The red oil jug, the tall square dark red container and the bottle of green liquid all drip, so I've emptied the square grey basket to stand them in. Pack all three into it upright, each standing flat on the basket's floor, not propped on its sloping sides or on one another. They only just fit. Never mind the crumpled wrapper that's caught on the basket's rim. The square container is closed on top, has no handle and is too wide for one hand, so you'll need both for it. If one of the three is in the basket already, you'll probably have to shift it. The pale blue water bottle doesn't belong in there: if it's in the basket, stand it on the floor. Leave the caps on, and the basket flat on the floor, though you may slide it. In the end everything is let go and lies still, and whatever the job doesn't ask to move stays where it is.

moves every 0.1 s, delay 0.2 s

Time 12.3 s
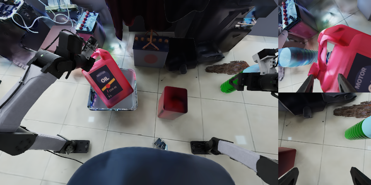C568 R610610306501588548600500498092 L431621349496573568578545457044

L487532516480519514500
L492536511481517511500
L495536505483515508500
L496530504487512505500
L496526504490509503500
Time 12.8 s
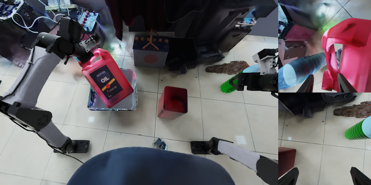C568 R610610306501588548600500498092 L427625359494583556562547438044

L497522503492507502500
L498522504492506501500
L499523505493505501500
L498522506493504500500
L498521506494503500500
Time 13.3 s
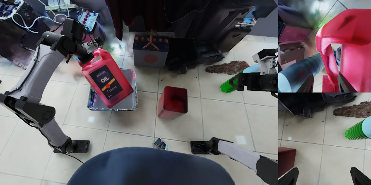C568 R610610306501588548600500498092 L426630360494585552556546431044

L499520506495503499500
L499517506495503499500
L499515505496503499500
L499515505496503499500
L499515505496503499500
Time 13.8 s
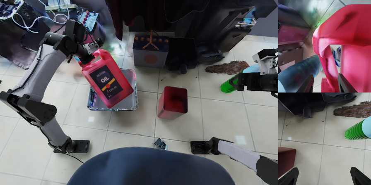C568 R610610306501588548600500498092 L425633361493586550555545429044

L500515505496503499500
L500513504497502499500
L501508503
L502501502
L501498501
hold
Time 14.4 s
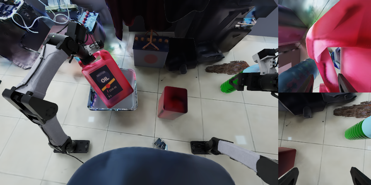C568 R610610306501588548600500498092 L425637362495588547554542427044

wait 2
L500502502
L502505503501498502500
L501511506
L501518508500498503500
L499521508499498503500
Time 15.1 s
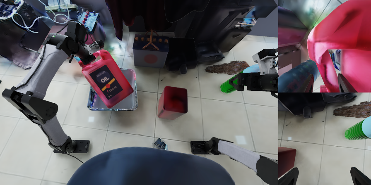C568 R610610306501588548600500498092 L426636362496588548553542427044

L498523507498498503500
L498518504498498503500
L498512501499498503500
L497509499499498502481
L497508498499498502481
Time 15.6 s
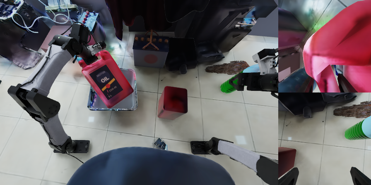C568 R610610306501588548600500498092 L427641366496588548553543427044

L497506498499498503489
L497505498499498503500
L497504498
L498504498
L498504498499499501483
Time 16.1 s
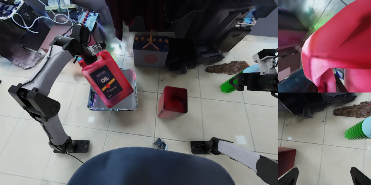C568 R610610306501588548600500498092 L426642366495588548553543427025

L500502499500499500483
L500501499500500500489
L500500499500500500493
L499500499500500500494
L499500499500500500495
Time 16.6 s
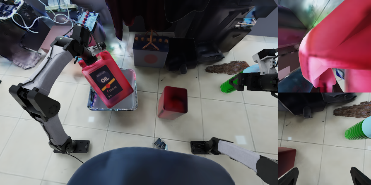C568 R610610306501588548600500498092 L425643366493588548553544427014

L500500499500500500495
L500500499500500500487
hold
L500496498501500500490
L501493496502500501490
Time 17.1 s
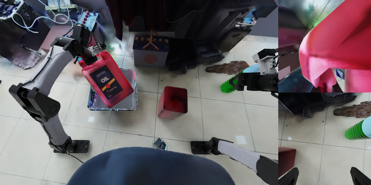C568 R610610306501588548600500498092 L425643366493588548554544428014

L502486494505500503490
L503479492507500505490
L505469489510501507490
L507460487512501509490
L510452484515501510490
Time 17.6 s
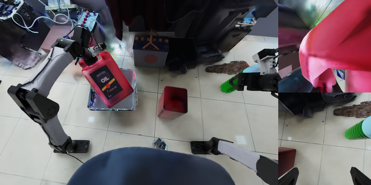C568 R610610306501588548600500498092 L425643366490586550553547430013

L512445484517502512490
L513441484519502513490
L513438485521503513490
L512438484522502513490
L511439483522502513490
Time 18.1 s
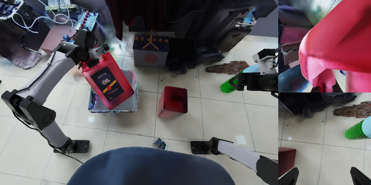C568 R610610306501588548600500498092 L429636361481579558548559435014

L512440483523502514490
L512443483523502514490
L512445483523502515490
L512448483523502515490
L513452483522502515490
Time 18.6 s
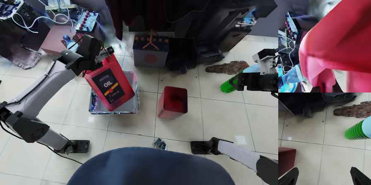C568 R610610306501588548600500498092 L436625354476565572537575445014

L512456483522502515486
L511459482522502514481
L509462481521502515480
L508465480521501515480
L507468480520501515480
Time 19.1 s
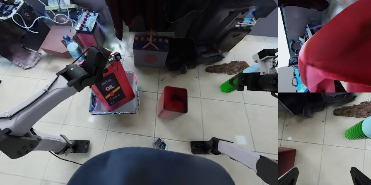C568 R610610306501588548600500498092 L446616346478546586525588459021

L504470478519501515490
L506472477518502514485
L500476483514500511486
L498477485512500510486
L498479486511500509486
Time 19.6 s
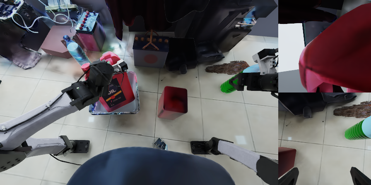C568 R610610306501588548600500498092 L454610337483525595512596476015

L498479485511500509490
L495481490509499508490
L493481492508498507490
L492482493508498507490
L492482491508498507490
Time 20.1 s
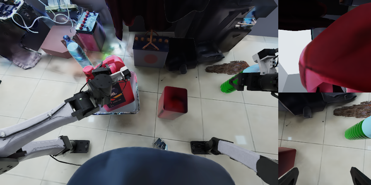C568 R610610306501588548600500498092 L458608332489515598506599485015

L491482491507498506490
L490482493506497506490
L490482493506497506490
L490482492506497506490
L490482494505497505490
